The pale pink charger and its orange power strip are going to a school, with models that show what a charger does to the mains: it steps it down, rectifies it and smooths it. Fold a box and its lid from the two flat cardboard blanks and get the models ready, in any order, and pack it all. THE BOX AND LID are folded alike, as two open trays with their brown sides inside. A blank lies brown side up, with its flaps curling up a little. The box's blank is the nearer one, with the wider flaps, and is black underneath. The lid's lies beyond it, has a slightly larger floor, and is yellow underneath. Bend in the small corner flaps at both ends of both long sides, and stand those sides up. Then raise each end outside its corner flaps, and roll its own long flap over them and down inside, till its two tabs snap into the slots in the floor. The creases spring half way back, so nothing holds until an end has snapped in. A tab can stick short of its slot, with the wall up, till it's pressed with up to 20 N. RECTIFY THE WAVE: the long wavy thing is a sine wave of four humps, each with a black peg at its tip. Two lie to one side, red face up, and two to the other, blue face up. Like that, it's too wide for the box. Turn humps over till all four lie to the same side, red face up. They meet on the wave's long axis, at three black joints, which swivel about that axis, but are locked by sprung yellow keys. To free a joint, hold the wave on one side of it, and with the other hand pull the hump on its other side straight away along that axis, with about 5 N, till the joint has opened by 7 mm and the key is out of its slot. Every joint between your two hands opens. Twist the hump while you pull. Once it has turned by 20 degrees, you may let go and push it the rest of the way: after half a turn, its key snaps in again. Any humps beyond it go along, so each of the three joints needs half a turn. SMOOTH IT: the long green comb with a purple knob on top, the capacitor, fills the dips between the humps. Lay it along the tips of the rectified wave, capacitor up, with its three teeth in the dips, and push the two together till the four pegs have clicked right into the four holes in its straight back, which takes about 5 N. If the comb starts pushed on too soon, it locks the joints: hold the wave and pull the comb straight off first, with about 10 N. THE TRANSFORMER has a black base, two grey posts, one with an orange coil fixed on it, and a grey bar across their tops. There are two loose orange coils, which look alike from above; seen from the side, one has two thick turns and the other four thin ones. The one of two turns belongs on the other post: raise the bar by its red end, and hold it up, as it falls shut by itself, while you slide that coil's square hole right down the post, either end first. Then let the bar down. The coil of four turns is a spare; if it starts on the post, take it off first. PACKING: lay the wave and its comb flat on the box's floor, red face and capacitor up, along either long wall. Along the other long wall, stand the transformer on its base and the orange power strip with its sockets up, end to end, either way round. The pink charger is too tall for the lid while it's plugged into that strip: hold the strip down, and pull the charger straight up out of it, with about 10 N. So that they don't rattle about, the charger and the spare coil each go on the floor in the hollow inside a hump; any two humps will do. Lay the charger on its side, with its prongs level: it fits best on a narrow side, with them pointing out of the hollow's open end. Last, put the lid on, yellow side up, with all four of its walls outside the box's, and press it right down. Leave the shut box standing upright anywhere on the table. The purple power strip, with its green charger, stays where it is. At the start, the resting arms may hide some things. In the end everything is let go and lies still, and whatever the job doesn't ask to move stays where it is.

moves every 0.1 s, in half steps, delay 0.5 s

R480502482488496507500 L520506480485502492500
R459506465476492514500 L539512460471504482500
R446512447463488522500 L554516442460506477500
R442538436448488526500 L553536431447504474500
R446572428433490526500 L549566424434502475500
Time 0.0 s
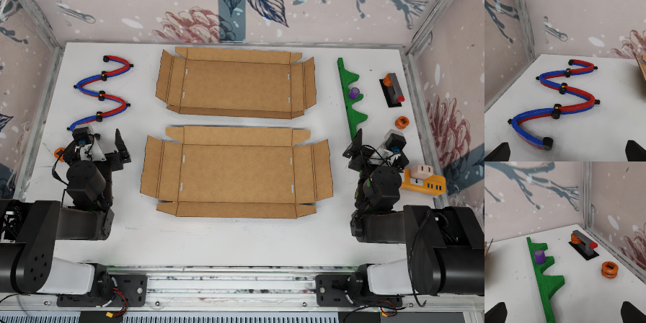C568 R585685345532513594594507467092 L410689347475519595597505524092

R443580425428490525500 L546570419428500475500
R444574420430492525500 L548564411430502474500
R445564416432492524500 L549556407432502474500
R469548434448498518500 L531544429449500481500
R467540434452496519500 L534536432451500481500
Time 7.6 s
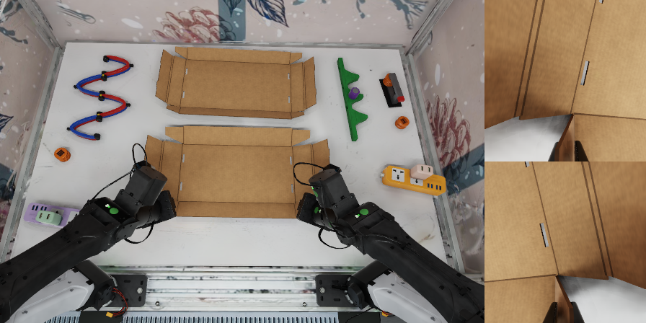C568 R539707304475590536591535477009 L455708306525590536592466520008

R487502495484504498498 L479502501483502502498
R470500490468508498498 L463502501468506502498
R453498484454510501498 L451500498454512503498
R446496478448514503498 L447498489446516503498
R447498464443520506498 L448496478442518502498
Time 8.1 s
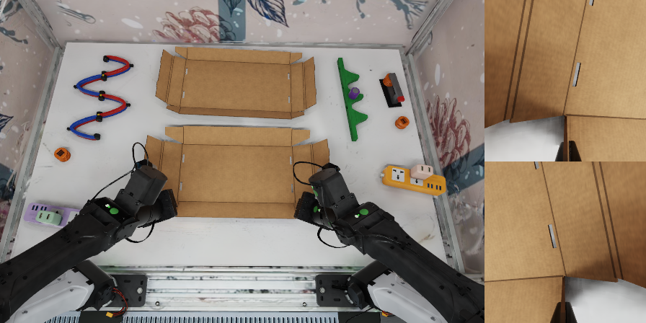C568 R538706305473589537591537479002 L456707307527589537591464519002

R444496459441524505498 L446494468440518501498
R440496460457524506498 L442496469454518501498
R439496466472522503498 L441496472469516500498
R447498472485522502498 L449496474480514499498
R455496482491518502498 L457496481485512500498
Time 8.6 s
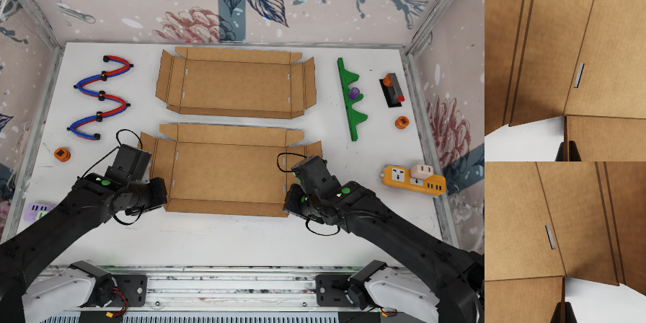C568 R531706305475595521591530471002 L450706310528594519593469521002

R464496487493516502498 L464496489492510500498
R469496492498512501498 L469496492494506500498
R474496497498510501498 L472496495496506499498
R478496498500510500498 L476496498
R479496501500508500498 L477496500
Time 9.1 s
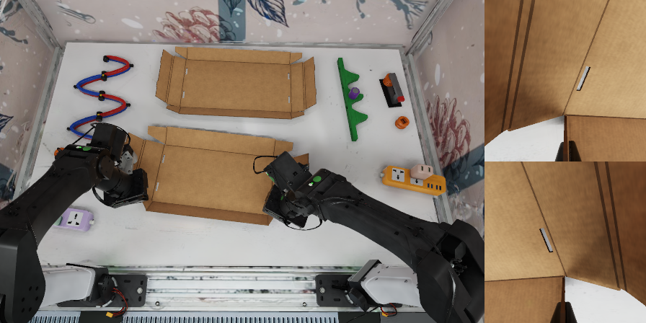C568 R519706299475597505588525459002 L439706310527596499594474521002

R482496499500508500498 L479496503
R481496501 L479496503500502502498
R485496502 L481496503
R489496503 L485496502
R492496506 L489496503
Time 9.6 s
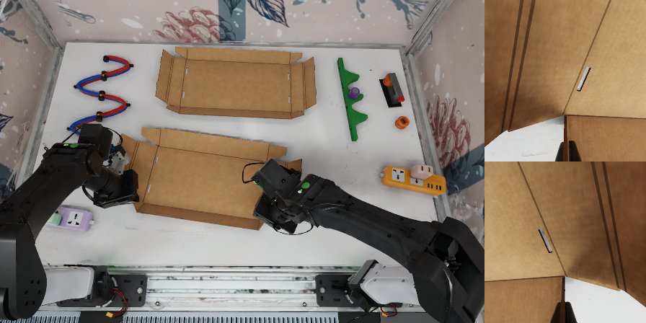C568 R514706296474596504586526456002 L434706309527596497595474519002

R494496507 L489496501
R494496507 L489496501
R494496507 L491496502
R495496505 L491496502
R497496505 L491496502
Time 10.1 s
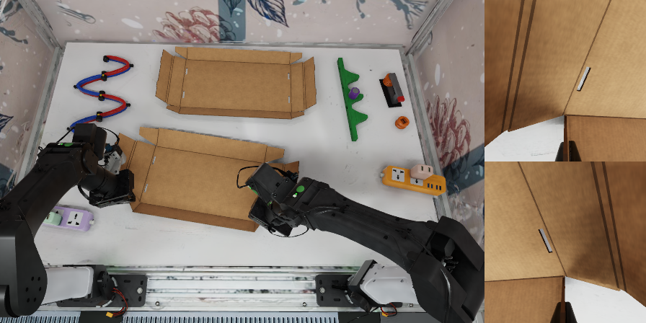C568 R512706295474596505585526454002 L431706309528596497595473518002

R497496503 L493496502
R497498503 L493496502
R497498503 L493496502
R497498503 L493496502
R497498503 L493496502
L493496502
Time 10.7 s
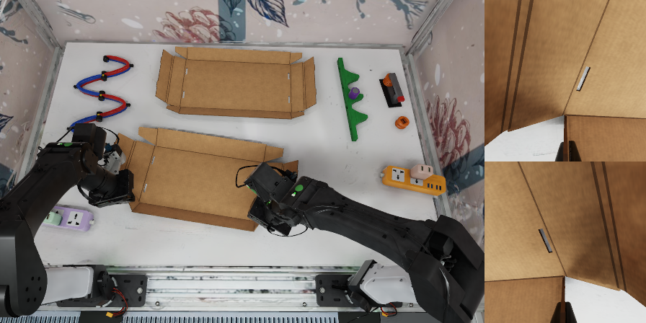C568 R511705296474596505585526455002 L431706309527596497595474517002

L496498501
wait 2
R502500499498502500532 L499498498498498500532
R502500499498502500532 L499498498498498500532
R500500498500498500520 L502498500499498498521
R500498500502494500500 L504498501
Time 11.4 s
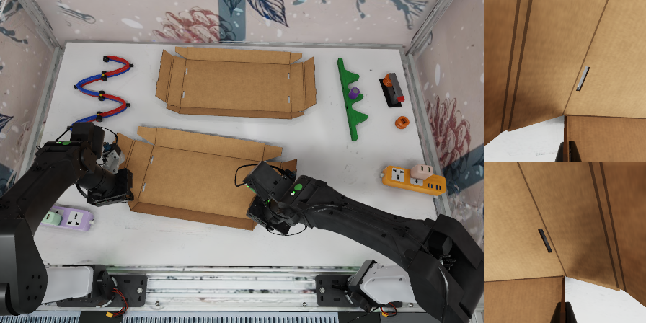C568 R511705296474596506585526454002 L430706310527596497595474517002

R500498500502492500500 L505498503
R500498500502492500500 L505496503
R512458495502486499500 L498454500499504496500
R523416489500480498500 L490412498499506496500
R523412516504470501510 L495412526502516492511
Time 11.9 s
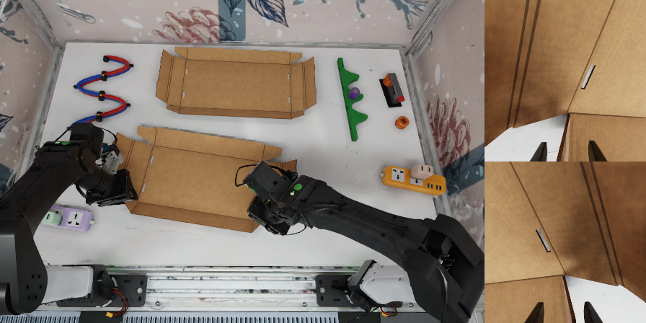C568 R511705296474596505583525450033 L429706309525597496595476517033

R524430543509460504510 L507434545504526491511
R524470541506458501506 L514468541501528490506
R522492545506454501513 L521490549501532488513
R516498552506450501513 L526492558504534485512
R511494563509450506507 L530488570508536484506
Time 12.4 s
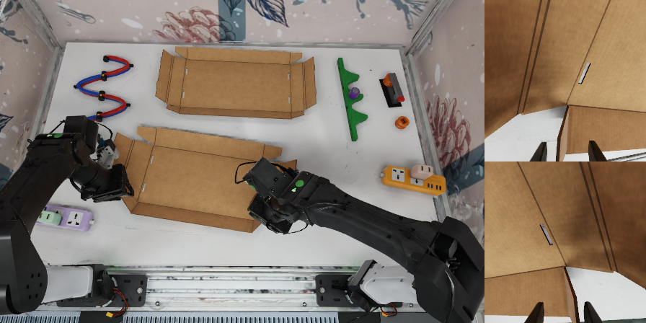C568 R511699297474596505584525451035 L428699311525597496595476518036

R508490572513448507513 L532488578510538484513
R508488572512446509513 L534488575508540484513
R508490566512448509507 L534490569506538483507
R510490567512450509513 L534490569506536483513
R510490567512450509513 L534490569506536483513
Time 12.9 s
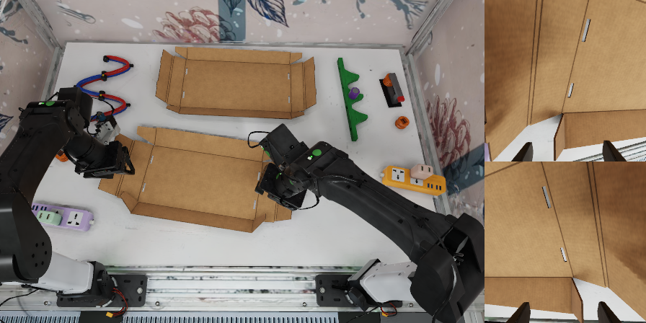C568 R516693310473596505589527464055 L427694324527596494596473504055

R507490568512452509507 L534490567506536485507
R505496561512458509509 L534496560506532485509
R501500546511464507509 L532502545505526487509
R498502532509468506505 L530504535503522486500
R497502528507472506500 L530504528503518488500
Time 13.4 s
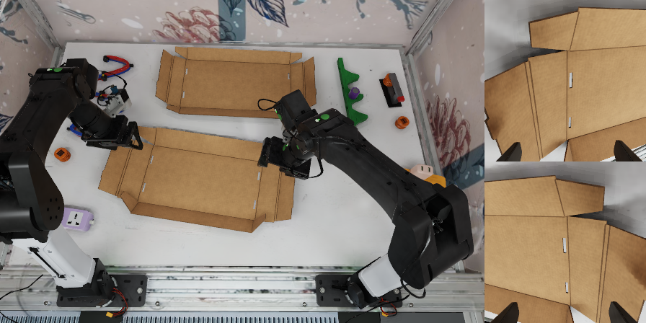C568 R519692326469595506594531483076 L429692341530595494594469484077

R497500520504478507500 L530502520503514488500
R496506509505482505500 L529508507502512490500
R494510500503484505500 L527512501501508490500
R493516496503486505500 L527516501500508492500
R492522498503486505500 L525522500500506492500
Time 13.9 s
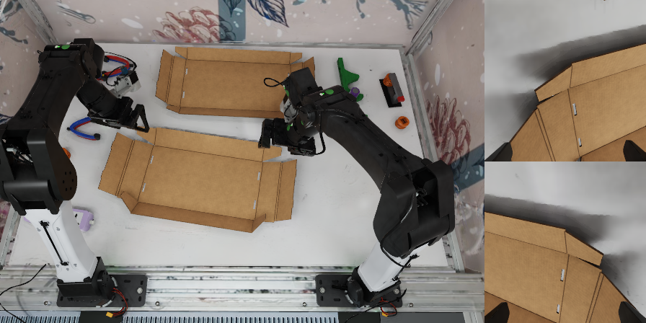C568 R521692339467594506594533498088 L430693354532595494590468470089

R493526496503486505500 L525528500500506492500
R493528496501488502500 L525530498500506492500
R493524494501488502500 L525526500500506492500
R493516496501488504500 L524520502500506492500
R495512495501488504500 L524514502500506492500
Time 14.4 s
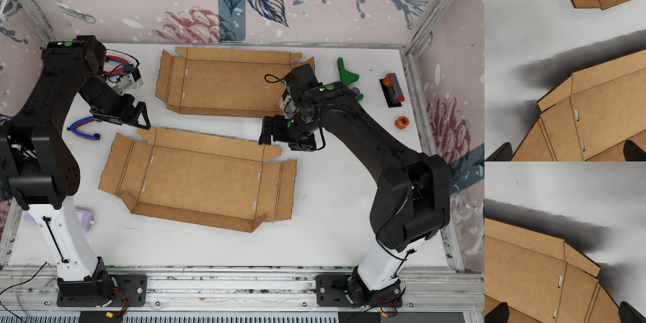C568 R522693341467594506594533501088 L431694356532595494589468467089

R495510495501488502500 L523512500500506492500
R494510492501488502500 L523510500500506492500
R493510494501488504500 L523510500500506492500
R495510495501488504500 L523510500500506492500
R495510495501488502500 L523510500500506492500
